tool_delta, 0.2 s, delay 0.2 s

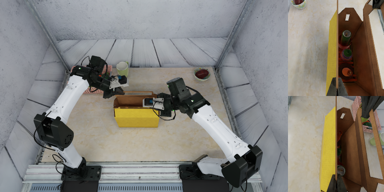R 28 683 388, -69 68 25, 1 -34 94, 2. L -121 684 474, 69 72 6, 0 9 -100, 2. Camera 950, -1 83 55, 100 2 0

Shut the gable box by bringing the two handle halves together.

R480522518518500518498 L482523523491500493498
